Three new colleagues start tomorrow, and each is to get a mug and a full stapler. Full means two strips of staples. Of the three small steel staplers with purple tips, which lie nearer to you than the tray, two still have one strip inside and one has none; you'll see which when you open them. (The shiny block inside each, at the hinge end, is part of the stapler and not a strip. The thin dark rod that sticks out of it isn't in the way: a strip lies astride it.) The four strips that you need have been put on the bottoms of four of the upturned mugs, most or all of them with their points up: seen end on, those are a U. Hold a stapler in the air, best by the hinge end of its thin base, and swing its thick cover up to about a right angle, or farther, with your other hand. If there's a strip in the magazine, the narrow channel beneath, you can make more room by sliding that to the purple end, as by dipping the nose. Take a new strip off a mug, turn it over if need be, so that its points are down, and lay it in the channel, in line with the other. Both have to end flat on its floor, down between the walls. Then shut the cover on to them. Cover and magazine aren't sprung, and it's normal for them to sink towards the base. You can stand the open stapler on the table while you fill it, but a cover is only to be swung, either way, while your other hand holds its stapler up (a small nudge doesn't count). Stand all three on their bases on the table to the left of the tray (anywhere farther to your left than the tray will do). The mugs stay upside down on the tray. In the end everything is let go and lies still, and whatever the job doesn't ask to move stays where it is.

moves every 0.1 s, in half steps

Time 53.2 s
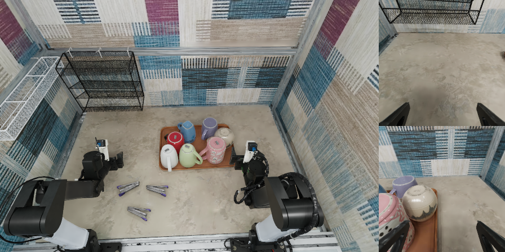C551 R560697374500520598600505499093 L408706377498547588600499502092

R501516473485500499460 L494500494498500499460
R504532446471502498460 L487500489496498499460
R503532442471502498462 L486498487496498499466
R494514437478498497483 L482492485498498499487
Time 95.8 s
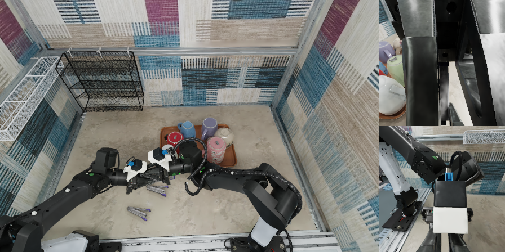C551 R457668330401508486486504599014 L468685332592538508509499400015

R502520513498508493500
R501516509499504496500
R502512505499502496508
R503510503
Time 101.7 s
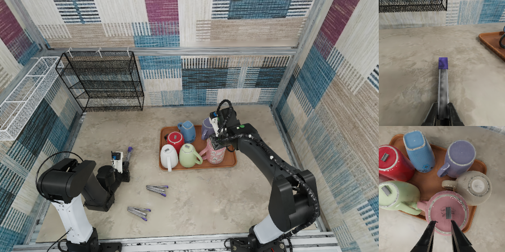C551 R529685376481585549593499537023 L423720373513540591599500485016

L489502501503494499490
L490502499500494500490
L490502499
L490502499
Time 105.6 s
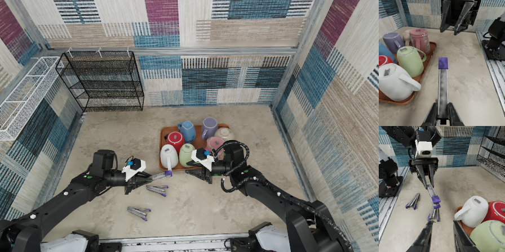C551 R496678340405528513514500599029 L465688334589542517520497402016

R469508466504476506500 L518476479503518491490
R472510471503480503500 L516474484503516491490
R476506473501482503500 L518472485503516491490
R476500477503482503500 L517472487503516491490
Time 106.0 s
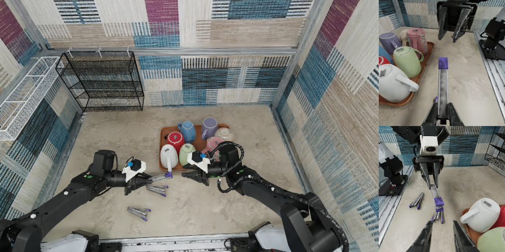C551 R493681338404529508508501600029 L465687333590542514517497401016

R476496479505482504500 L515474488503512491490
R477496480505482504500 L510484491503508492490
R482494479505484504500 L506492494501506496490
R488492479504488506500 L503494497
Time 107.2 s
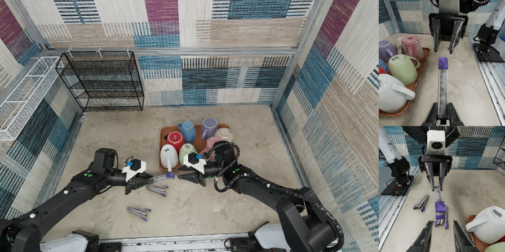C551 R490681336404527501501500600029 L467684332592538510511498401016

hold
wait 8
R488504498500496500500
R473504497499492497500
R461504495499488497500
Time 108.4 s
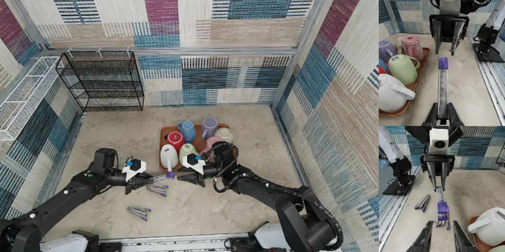C551 R488681334404527498498501600029 L467684332592538510511498401016

R456502500499488497500
R461498503498490499500
R468496506498492499500
R469498504498492499500
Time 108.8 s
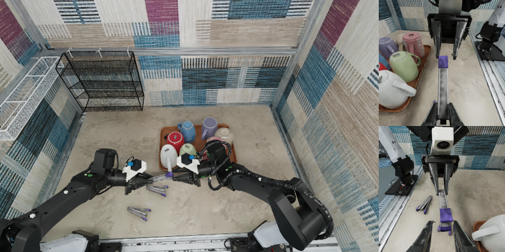C551 R484682334404528493493502600029 L466685332591540511513497401016

R468498500500492500500 L503492497
R473500499498492499500 L503492499
R476500502498494499500 L502494501
R475498504 L502496501
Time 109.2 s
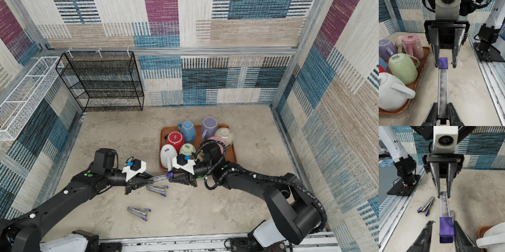C551 R480683333405529489490503599029 L467685332592539510512498401016

R482496504
R487494506
R489492507502498501495
R489494507502498501495
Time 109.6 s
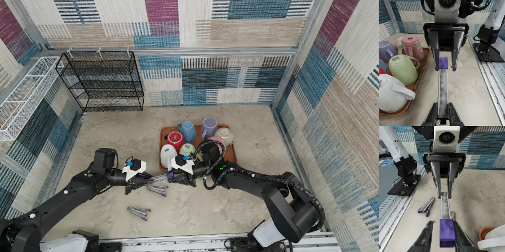C551 R480684333405529488489503599026 L467684332592538510511498401016

R489494507502498501495
R490496505500498500495 L499504502
R492496506500498500495 L497504501
R495498502500500500495 L497504501
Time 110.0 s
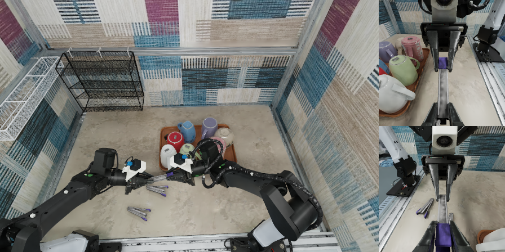C551 R478683334405528488488502599019 L467684332592538510511499401016

R498500499498500499495 L497504501
R501502498498500499495 L497504501
R501502498498500499495
R501502498498500499495
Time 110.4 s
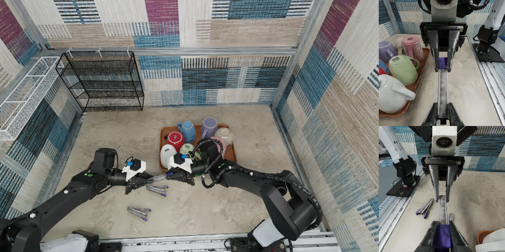C551 R478683334405528488488502599017 L467684332592538510511498401016

R501502498498500499495
R501502498498500499507
hold
hold
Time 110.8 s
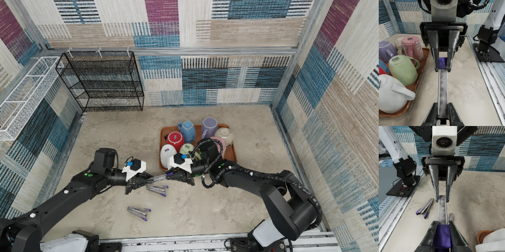C551 R478683334405528488488502599017 L467684332592538509511498401016

hold
R502504494495500484500
R503504491490500469500
R489474496496500473500
R477446500506500487500 L502496501
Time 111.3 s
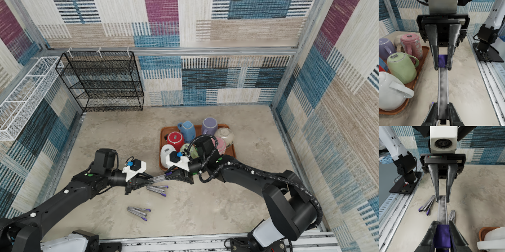C551 R477682334408538486488507599017 L467685331592539509512496401016

R460428501511500504500 L501494503
R444414502517500519500 L501494503
R433414498515500529500 L504494501
R429424497510500531500 L504494501
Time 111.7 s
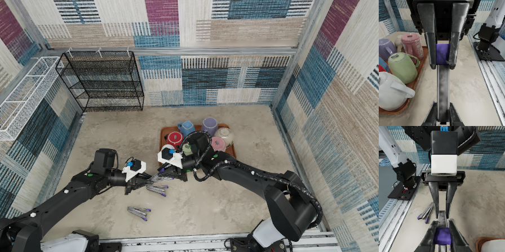C551 R471674333407535487487503599017 L467685332592539510511498401016

R445440500508500526500 L502494501
R446454498507500523500 L502496501
R448464497505500523500 L502496501
R446470496504500520500
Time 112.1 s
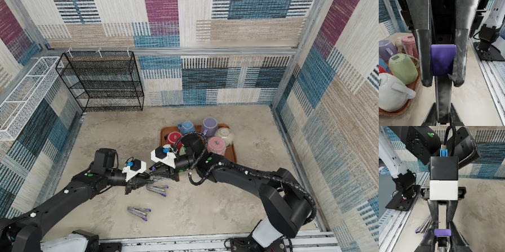C551 R464671333405529487487503599017 L467685332592539510511499401016

R453478494502500518500
R460482494502500513500
R466486495502500511500
R468490493503500510500
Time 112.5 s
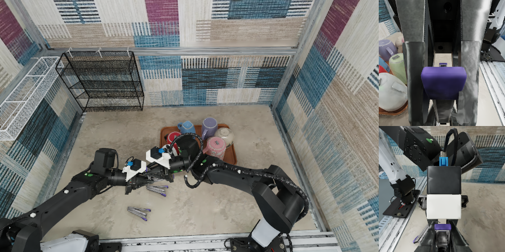C551 R459671332404524486487504599017 L467685332592539510512498401016

R470492494501500509500
R471494492501500509500
R473496493501500509500
R477494492502500507500
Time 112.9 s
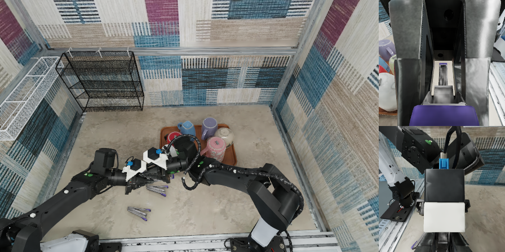C551 R456671332403522487487504599017 L467685332592539510512498401016

R483494494
R487494494
R489494494
R491494495
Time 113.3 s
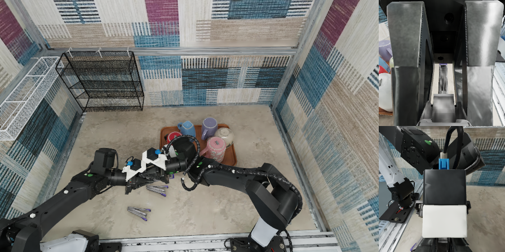C551 R455671331403521487487503599017 L467684332592538510512498401016

R491494495
R491494495
R493494495
R495494496
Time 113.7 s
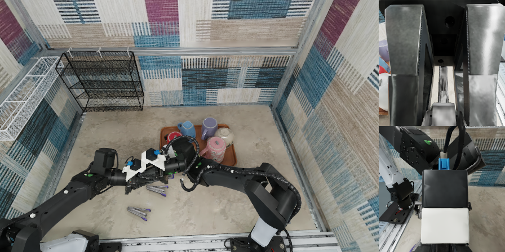C551 R454671331403521487488503599017 L467684332592538510512498401016

R497494497
R499494497
R501494498
R501494498
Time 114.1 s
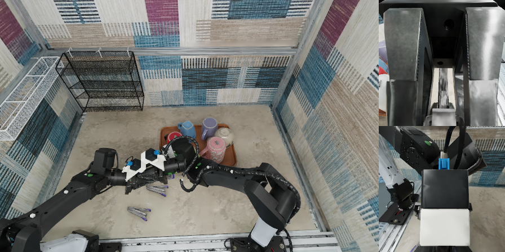C551 R454671331403520487488503599017 L467684332592538510511498401016

R501494498
R501496498 L498504499
R501496498 L498504499
R501496498 L498504499
R501496498 L498504499
R503496499 L498504499
R501496498 L498504499
R501496498 L498504499
R501496498 L498504499
R501496498 L498504499
R501496498500498500514 L498504499
R501496498500498500513 L498504499
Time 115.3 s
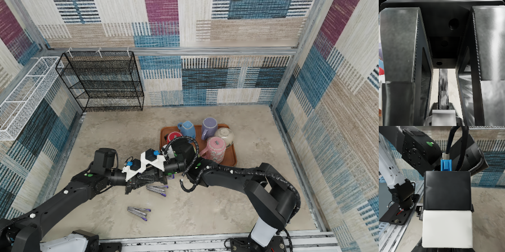C551 R454671331403520486487503599021 L467684332592538510511499401016

R501498503500500500508 L498504499
R504500512
R504500512
R504500512
R504500512
R504500512
R531494513502510501500
R561490515502516501500
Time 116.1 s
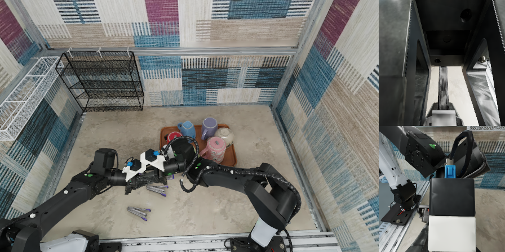C551 R454670330403519485485503599030 L467684332592538510511499401016

R557494511502514501500
R566508512496514492500 L489508509494488511490
R567530515489514483500 L474520519489478519490
R580550526479524474493 L462520529488468530490
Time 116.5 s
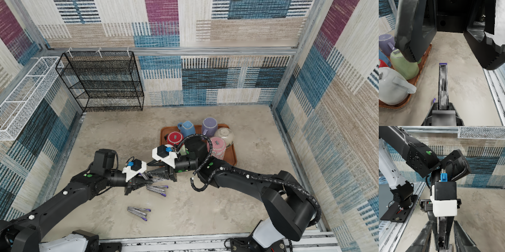C551 R465666333402519493494502600028 L465687332589544513517496402016

R586552538477534469493 L455514539488462534490
R560548527481528474495 L464502536493470525490
R561556532481532470500 L459496545497468527490
R568564541478538467500 L455498550497464528490
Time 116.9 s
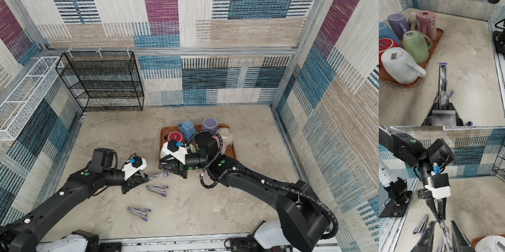C551 R474666338404527504507508599023 L460690336579557523532494405016

R558562533481534470500 L463494545498470523490
R567556538481538470500 L460492550502466520490
R570556541479542468500 L453496556500460519490
R558552533482534473500 L462492550501468515490
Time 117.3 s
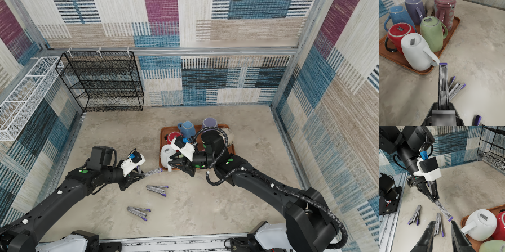C551 R483670343409537518524512596023 L454692342567566532547495412016

R568548541483538471500 L459488558504464512490
R574542544483542471500 L454492565505458510490
R561532538486536474500 L461494557506464506490
R566524542488538475500 L458494568509460503490
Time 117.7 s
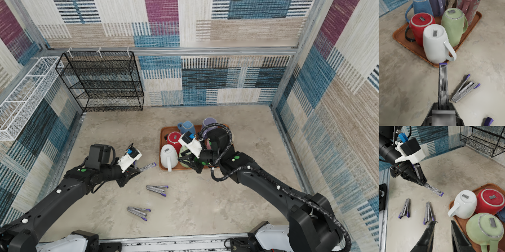C551 R492673349417548529540514590023 L448693347557571542561497421016

R573526546485542471500 L451498574512454502490
R587530553481548468500 L440506583513446500490
R595530556481552468500 L433514583513442500490
R596536552479552468500 L431516584518440498490
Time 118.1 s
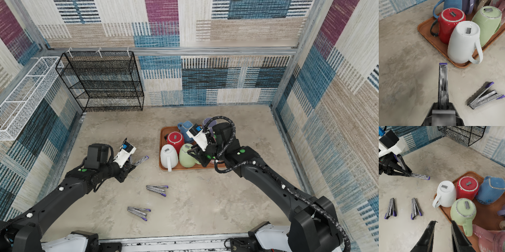C551 R502673357431558542559512580023 L440697356544571555578499438016

R597540550478554467500 L432514587522438497490
R597542550476554466500 L431514584527440495490
R596546552474554464500 L431512584532440492490
R597548550474554466500 L429510583539440492490
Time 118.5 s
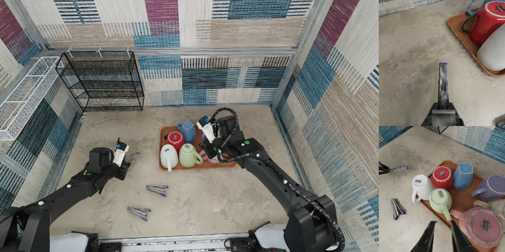C551 R514674366450569552577508563023 L431706363528569567592500462016

R598546549474552466500 L431506584543440492490
R596546548475552468500 L444502582553450489490
R589544548476548471500 L454494577560458487490
R568542530481538476500 L469474565555470489490
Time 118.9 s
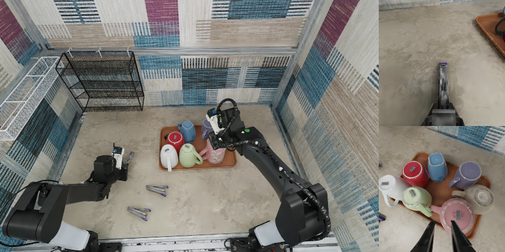C551 R525676374470578555589503545023 L424717368515561578598500482016

R548552514479526480500 L479464554549482492490
R531558502480518485500 L487462544542488494490
R524558504481514487500 L490480530533492497490
R522556503482512490500 L490490522526494498490
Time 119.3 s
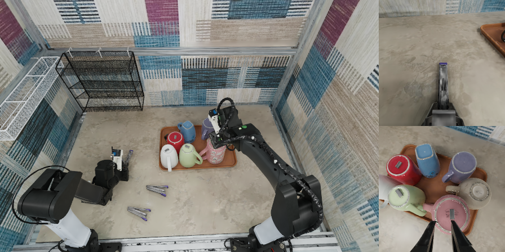C551 R527680376476582552592501540023 L423719371513553584599499485016

R520542503486510491500 L490478524523494500490
R521532501488510492500 L490476522522494499490
R520524498493508491500 L490480518517494500490
R518522498493508491500 L488490515513494500490
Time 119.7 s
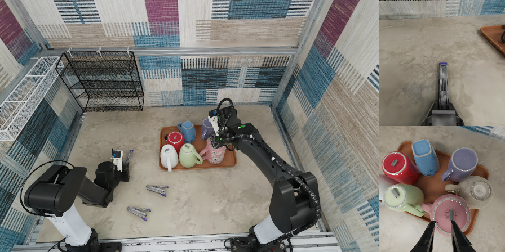C551 R527682376477583550592502539023 L423720371513550586599498485016

R518524498493508491500 L489494513510494501490
R518524498492508493500 L489496513508494501490
R516522497492506493500 L488502511506494502490
R511516498493506495500 L489502509506494502490
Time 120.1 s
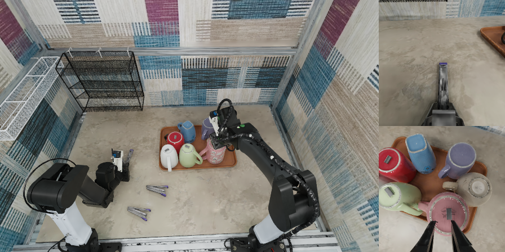C551 R529684376480585549593500537023 L423720372513548586599498486016

R507508498 L489502507504494501490
L487502506503494503490
L488502504501494503490
L488502504501494503490
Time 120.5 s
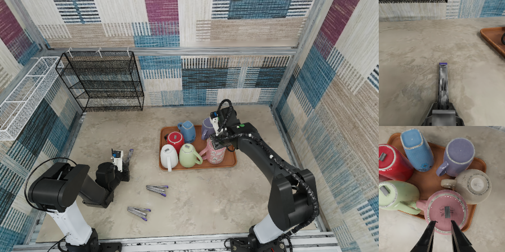C551 R530685376482586548593500535023 L423720372513548587599498486016

L488502504501494503490
L490502505
L490502503
L492502504
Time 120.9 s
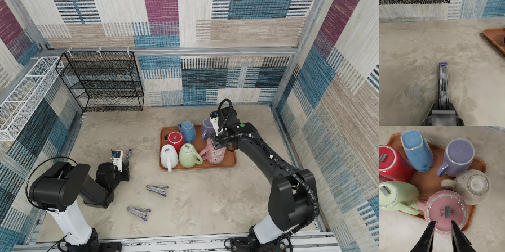C551 R530685376482586548594500535023 L422720373511547588599499487016

L495502502
hold
hold
hold
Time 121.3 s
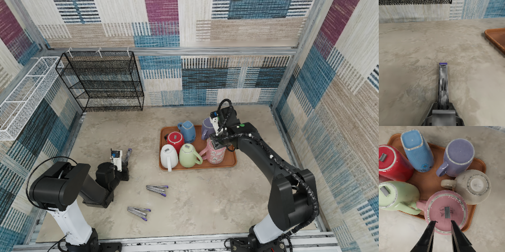C551 R530685376482586548594500535023 L421720373510547588599500489016

hold
R498504506501498498500 L503506499
R499506515501496498500 L503510499
R498510525499494496500 L503510499
R497512533500492494500 L503510497
R498514531501490492500 L502510494498502499519
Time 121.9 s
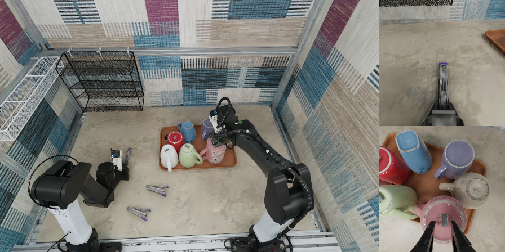C551 R530687380483587547593499536023 L421720374510546588599500489016

R498518525501490492500 L503510492498502499519
R499518515498492493500 L503510492498502499516
R499518510498492495500 L505504493
R500510506499494496500 L502496482
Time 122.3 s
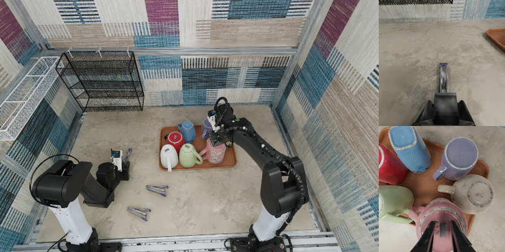C551 R529690382484588544592497538023 L421721374510546588599500489033

R499504504 L501490473
L500486468500502500500
L503484480
L503480486504502499500
